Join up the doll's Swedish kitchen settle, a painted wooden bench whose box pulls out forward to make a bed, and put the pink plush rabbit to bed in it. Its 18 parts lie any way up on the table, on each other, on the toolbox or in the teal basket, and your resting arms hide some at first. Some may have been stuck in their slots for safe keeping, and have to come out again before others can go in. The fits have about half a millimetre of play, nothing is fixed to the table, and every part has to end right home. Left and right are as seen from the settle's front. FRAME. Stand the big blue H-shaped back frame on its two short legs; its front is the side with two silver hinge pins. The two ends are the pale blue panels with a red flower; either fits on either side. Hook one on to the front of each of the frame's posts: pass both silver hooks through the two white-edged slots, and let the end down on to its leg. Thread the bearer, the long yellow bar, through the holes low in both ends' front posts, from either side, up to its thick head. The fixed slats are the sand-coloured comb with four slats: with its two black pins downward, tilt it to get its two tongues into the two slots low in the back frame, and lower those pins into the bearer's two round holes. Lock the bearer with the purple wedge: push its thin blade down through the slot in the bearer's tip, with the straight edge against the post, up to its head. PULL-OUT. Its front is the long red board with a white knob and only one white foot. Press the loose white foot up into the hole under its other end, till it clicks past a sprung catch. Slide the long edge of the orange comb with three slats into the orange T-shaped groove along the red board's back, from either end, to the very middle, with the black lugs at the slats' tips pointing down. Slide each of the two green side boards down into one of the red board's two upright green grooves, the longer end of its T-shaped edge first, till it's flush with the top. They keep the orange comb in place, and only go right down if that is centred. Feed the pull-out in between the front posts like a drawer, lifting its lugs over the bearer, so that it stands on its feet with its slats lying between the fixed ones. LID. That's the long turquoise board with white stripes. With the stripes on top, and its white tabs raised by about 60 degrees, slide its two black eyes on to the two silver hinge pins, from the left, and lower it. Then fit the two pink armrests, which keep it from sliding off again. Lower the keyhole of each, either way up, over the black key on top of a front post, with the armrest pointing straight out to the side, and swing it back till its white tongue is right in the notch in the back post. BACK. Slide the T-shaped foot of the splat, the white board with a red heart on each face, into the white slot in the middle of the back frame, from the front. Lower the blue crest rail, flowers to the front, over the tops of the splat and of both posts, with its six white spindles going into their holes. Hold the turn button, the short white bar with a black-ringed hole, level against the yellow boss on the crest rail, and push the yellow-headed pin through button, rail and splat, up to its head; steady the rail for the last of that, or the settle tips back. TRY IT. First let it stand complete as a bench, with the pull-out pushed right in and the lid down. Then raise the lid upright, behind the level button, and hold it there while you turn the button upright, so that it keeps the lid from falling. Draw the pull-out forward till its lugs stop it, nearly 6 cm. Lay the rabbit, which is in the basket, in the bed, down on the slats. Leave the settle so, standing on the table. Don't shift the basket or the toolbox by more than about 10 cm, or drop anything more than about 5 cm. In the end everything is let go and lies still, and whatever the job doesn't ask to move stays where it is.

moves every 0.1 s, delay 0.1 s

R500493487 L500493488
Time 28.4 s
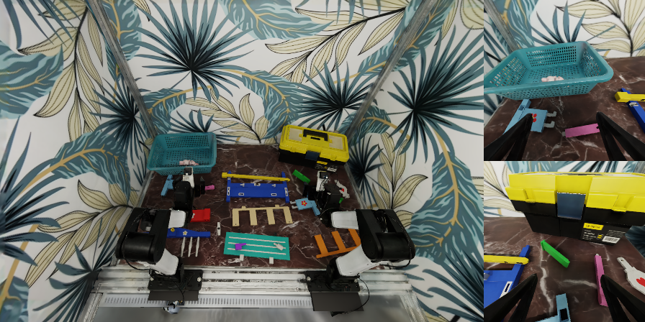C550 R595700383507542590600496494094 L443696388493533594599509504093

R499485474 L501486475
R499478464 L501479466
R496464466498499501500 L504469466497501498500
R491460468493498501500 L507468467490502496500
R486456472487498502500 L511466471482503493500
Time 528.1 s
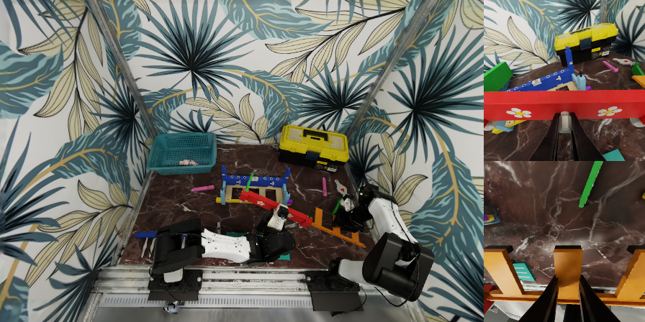C550 R606699330479598503592521468030 L537683340527528592592520467017

R493497503
R493496503
R495496502
R498497501 L501498501
R500497501 L501498501
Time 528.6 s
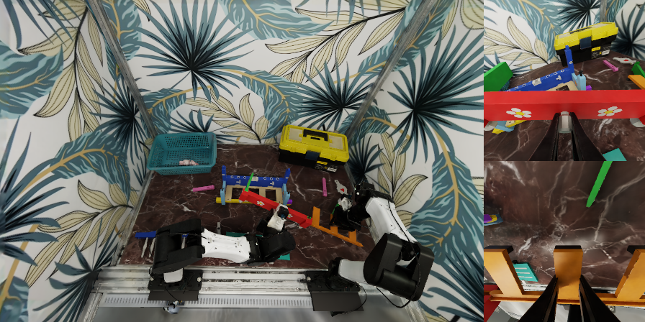C550 R603699331479598502592521468030 L536684340527529592592521467017

R500497501 L501498500
R500497501 L501498501
R500497501 L501498501
R501497501 L501498500
R501497501
R501498501
hold
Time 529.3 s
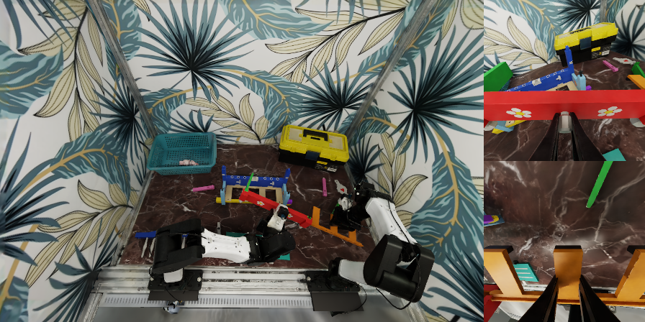C550 R603699331479598503592521467030 L536683340527528592592520467017

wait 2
R498498501
R495497502
R493497503
R492497504
R492497504
R492497504
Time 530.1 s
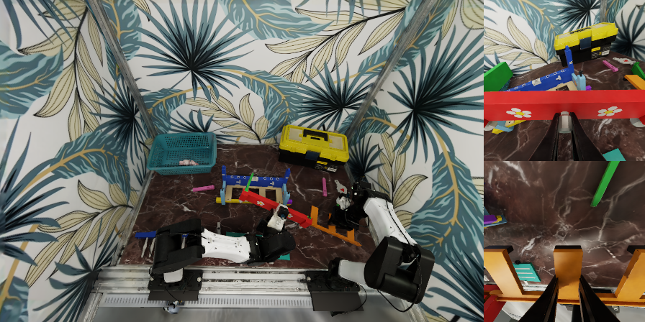C550 R601698332479598503592521467029 L536684340527529592592520467017

R492496504
R492496505
R492495505
R495496504 L501498501
R495495504 L501498501
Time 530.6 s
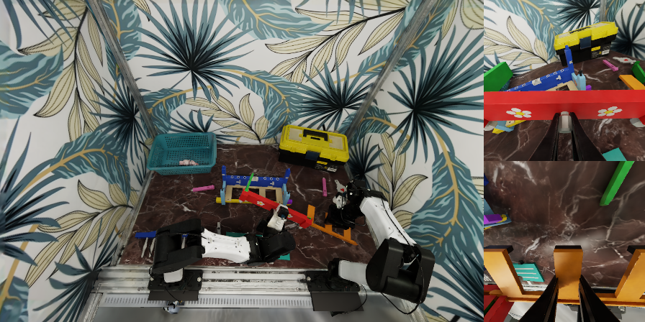C550 R597698333479598503592521467029 L536684340527529592592521466017

R494495505 L501498501
R493495505 L501498501
R493495505
R493496505
R493496505
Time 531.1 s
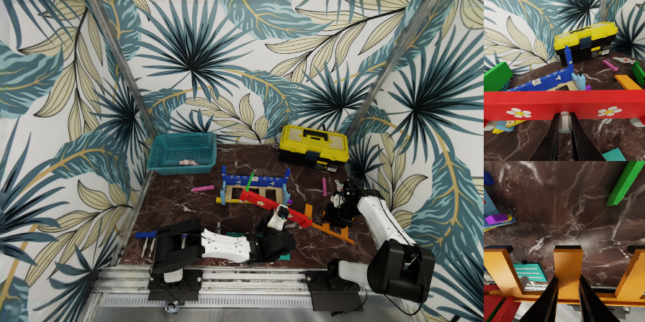C550 R594697334479598503592521467029 L537684340527529592592521466017

R492496505
R493496505
R493496505
R495496504
R495497504
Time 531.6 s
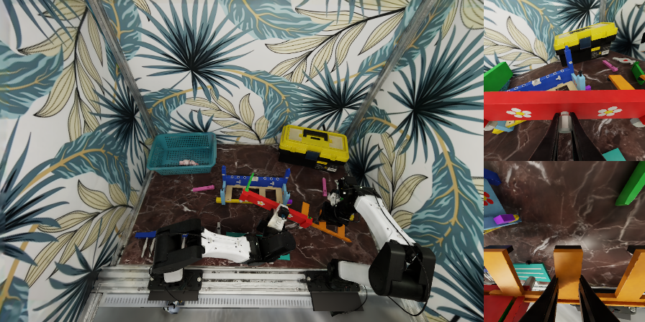C550 R591696335479598503592521467029 L537683340527529592592521466017

R494497504
R493497505
R493497505
R493497504
R493497504
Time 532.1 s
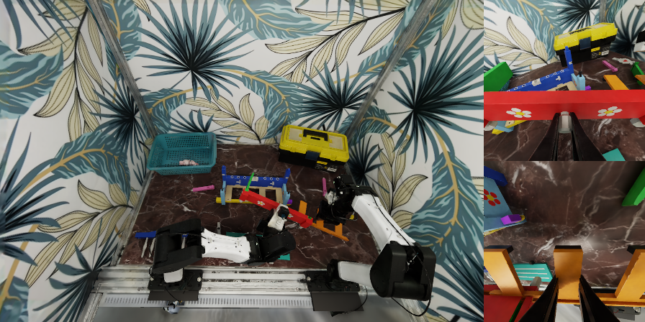C550 R588695336479598504592521467029 L537683340527528592592521466017

R492498504
R492498504
R492499504
R494499503
R494500503
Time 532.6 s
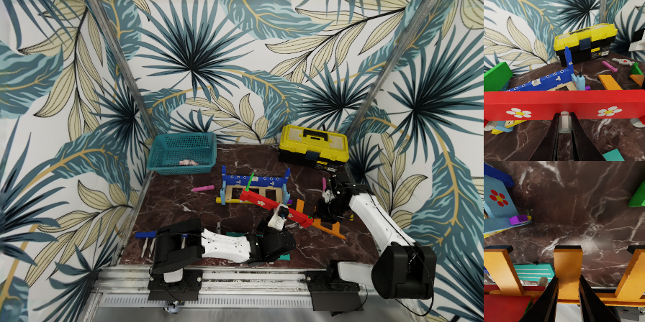C550 R585694337480598505592521467029 L537683340527528592592520466017

R493500504
R491500504
R490499504
R490499504
R490499504
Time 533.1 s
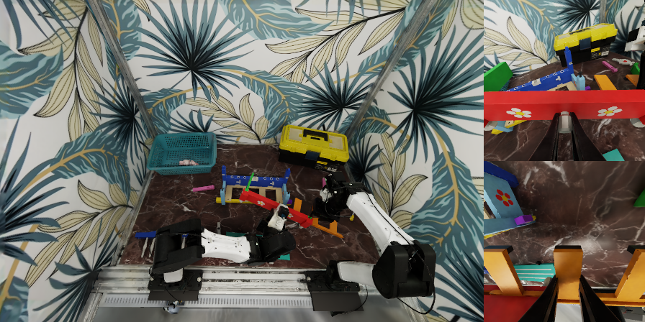C550 R582693338480598505592521467030 L537683340527528592592520467017

R491500504499499501490
R491500504
R490500504
R491500504
R490500504
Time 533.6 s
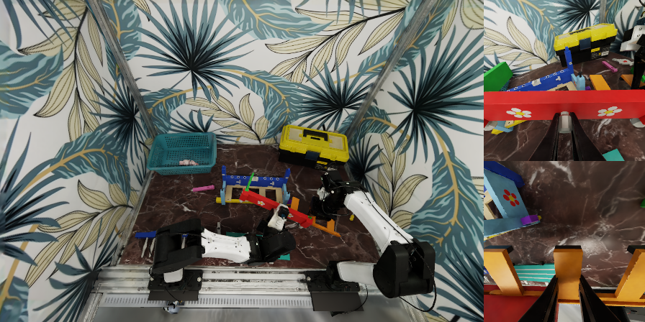C550 R580692339480598505592521467029 L537683340527528592592520467017

R490499504
R489499505
R489499505
R489499505
R488499505
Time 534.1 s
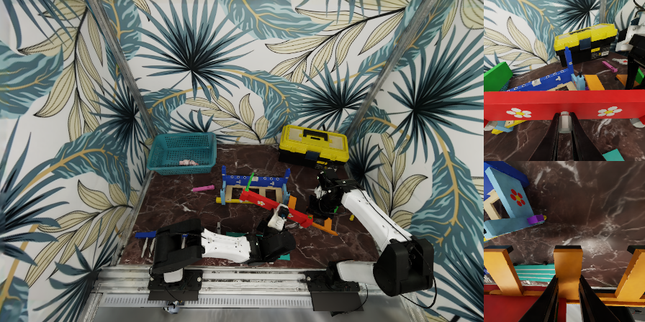C550 R577692341480598505592521467029 L537683340527528592592520467017

R488499505
R488499505
R489499505
R491500504
R491500504
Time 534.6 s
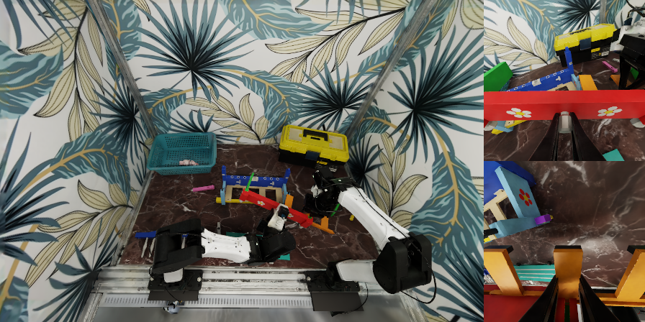C550 R573691342480598505592521467029 L537683340527528592592520467017

R490500504
R488499505
R488499505
R488499505
R488499505
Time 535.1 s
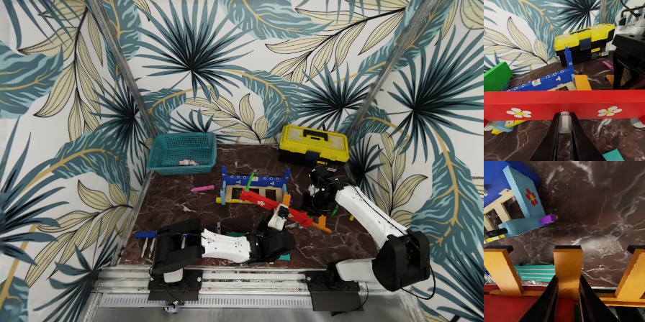C550 R570690343480598505592521467030 L537683340527528592592520467017

R488499505
R488499505
R488499505
R490500504
R490500504
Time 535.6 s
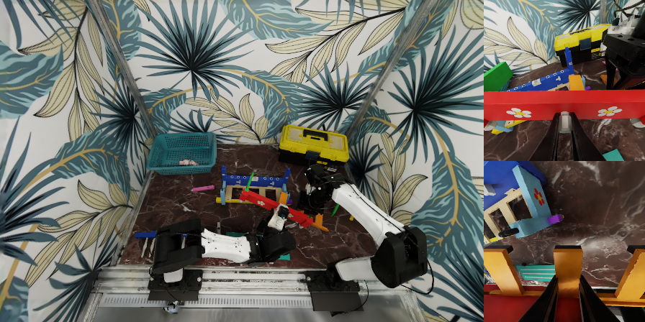C550 R567689344480598505592521467030 L537683340527528592592520467017

R490500504
R488500505
R487499505
R487499505
R487499505
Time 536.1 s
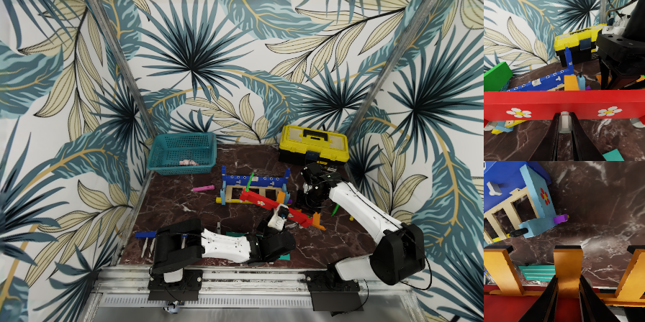C550 R564689345480598505592521467030 L537683340527528592592520467017

R487499505
R487499505
R487499505
R490500504
R490500504
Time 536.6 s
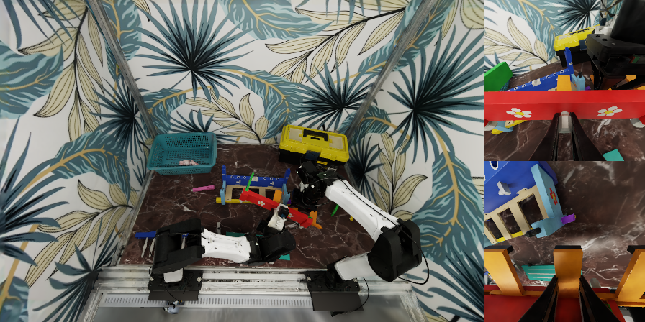C550 R561688346480598505592521467030 L537683340527528592592520467017

R490500504
R488499505
R487499505
R487499505
R487499505
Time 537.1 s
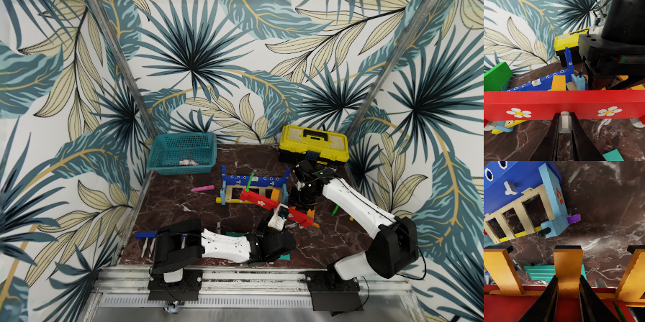C550 R558687347480598505592521467030 L537683340527528592592520467017

R487499505
R487499505
R487499505
R490500504
R489500504
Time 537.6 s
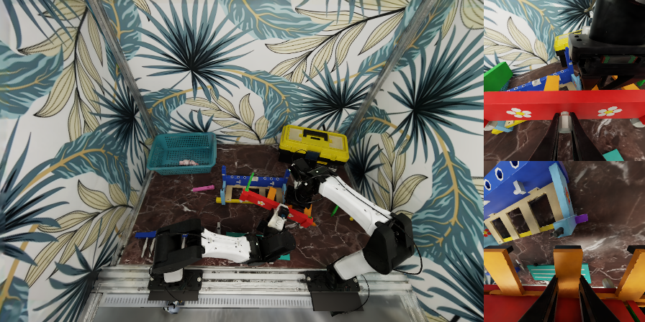C550 R555686348480598505592520467030 L537683340527528592592520467017

R489500505
R487499505
R487499505
R487499505
R487499505
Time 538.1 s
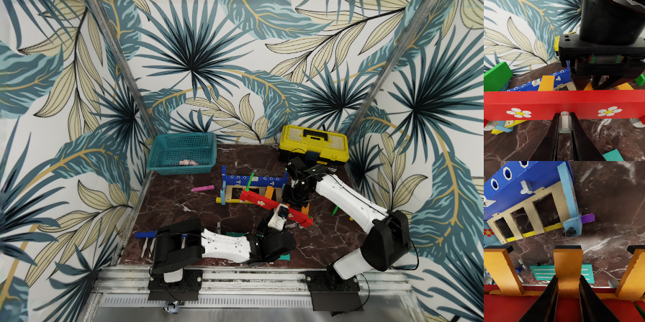C550 R552686349480598505592520467030 L537683340527528592592520467017

R487499505
R487499505
R487499505
R489500504
R489500504
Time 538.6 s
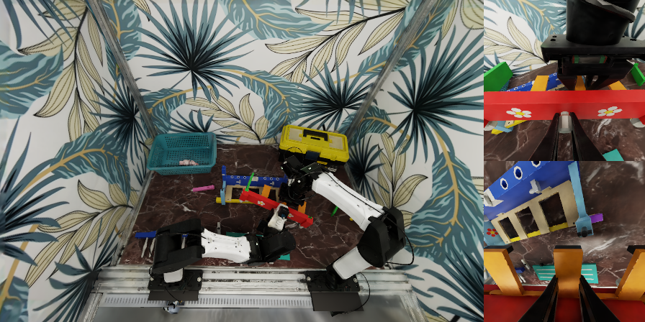C550 R549685351480598505592520467030 L537683340527528592592520467017

R489500505
R487499505
R487499505
R487499505
R487499505
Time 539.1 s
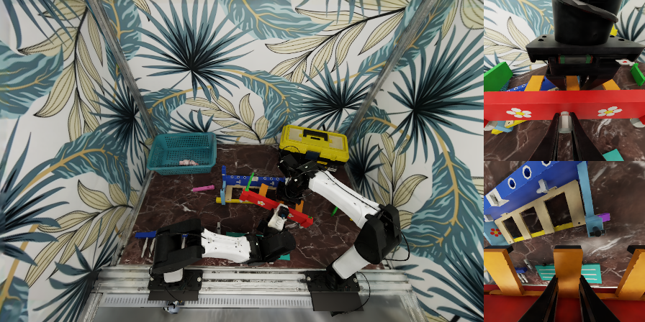C550 R546684352480598505592520467030 L537683340527528592592520467017

R487499505
R487499505
R487499505
R489499504
R492500503
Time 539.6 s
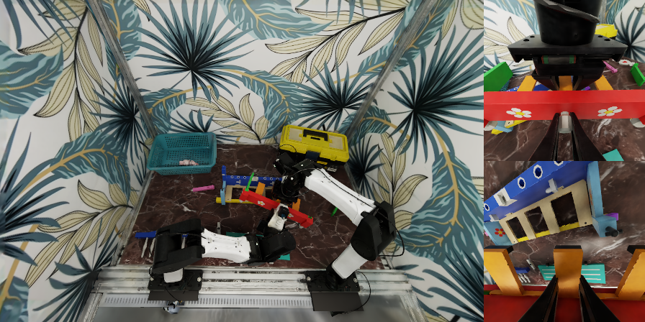C550 R542683353480598505592520467030 L537683340527528592592520467017

R494501503
R495501503
R495501503
R496501502
R496501502
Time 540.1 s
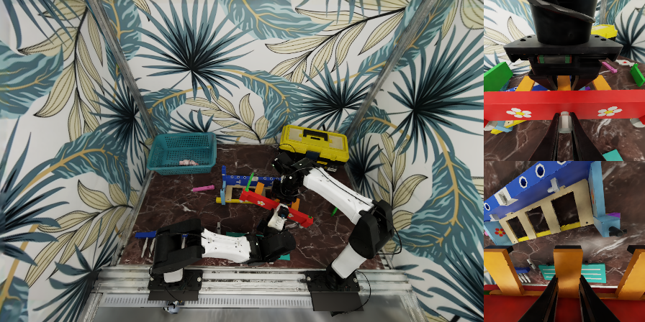C550 R542683353481598504593520468030 L537683340527528592592519467017

R497501501
R497501501
R497501501
R497501501
R498500501
R498500500
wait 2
R503501502500501500490 L497500501501499501490
R506501504501502498490 L495501503501498501490
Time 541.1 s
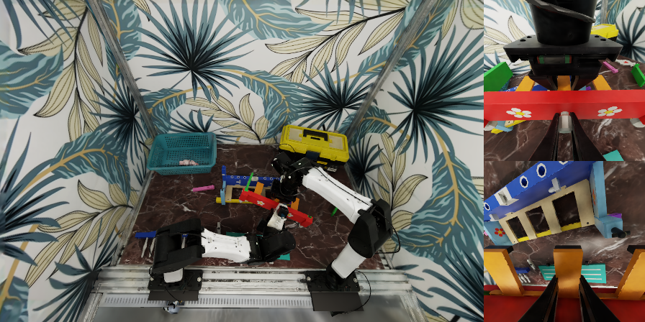C550 R541684353481598504593519468030 L536683341527528592593519467017

R509501505501502497490 L493501504501497502490
R509501505502502497490 L492501504501497502490
R509501505501502497490 L493500503501497502490
R509501505501502497490 L494501503501497502490
R509501505501502497490 L494501503501497501490
R509501504501502497490 L494501502501497501490
R507500503501502498490 L496500501501498501490
R503500501500501499490 L499500499501499500490
R500500499500500500490 L501500498500500500490
R499500499499500501490 L502500497
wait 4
R501500501
R502500502
R502500502500501500518
R501500501500501500518
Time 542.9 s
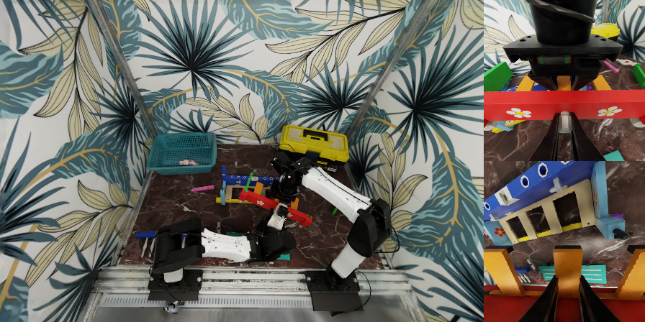C550 R541684354481598503593520468030 L536683341526529592593519468017

R501500501500501500516
R502500501 L500498501
R503500501 L499497502
R502500501 L499497502
R502500500 L499497502
R502500500 L499497502
L499497501
L499497501
L500498501
L500498500
L500498500
L500498500
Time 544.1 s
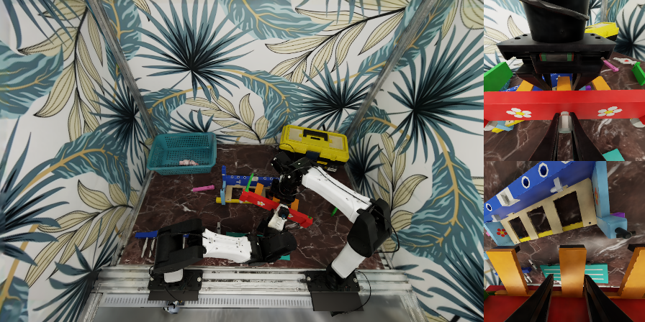C550 R540684354480598503592520467046 L537684340526529592592520468017

hold
hold
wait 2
R503491500
R505482499
R506473498
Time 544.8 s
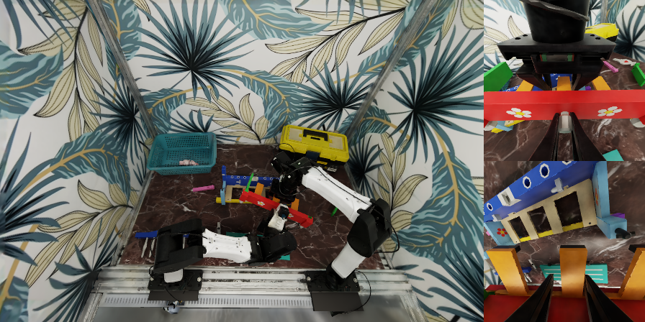C550 R540682354479598504592521468046 L537683340526528592593520468017

R508471497
R523475495502502498484
R536480493504504496484
R545483493506506495491
R548489492507506494500 L495487504497504503490
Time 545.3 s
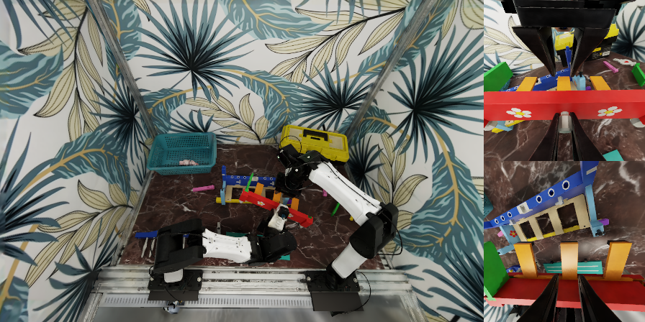C550 R546673355480598509592522466031 L537683340526528592593520468017

R549497493508506493500 L491475508495506507490
R547504494507506493500 L489467510493508510490
R546510496508506492500 L491470510491510512490
R544511499509506493500 L493481507489513515490
R542513501510506493500 L492493504487515518490
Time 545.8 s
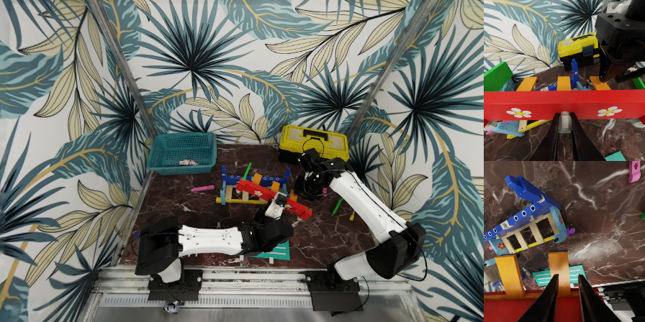C550 R564673352490598518590517459031 L533669345528532590591521464017

R542514503510506493500 L491500504487517519490
R541515504510506492500 L492501503487517517490
R540516504510506492500 L493501503487517515490
R540517504510506492500 L494500502487518513490
R540518504510506491500 L494500502487519511490
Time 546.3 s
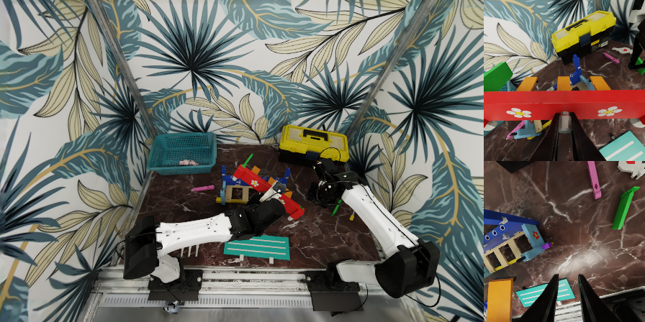C550 R581680350501597526587512452031 L527665349533547582581531450017

R539517505509505491500 L494500502487519510490
R538519505509505491500 L495500502487520508490
R538521506509505491500 L495500502487521507490
R536522505508505491500 L496500500488522505490
R534524506508505492500 L496502500488523503490
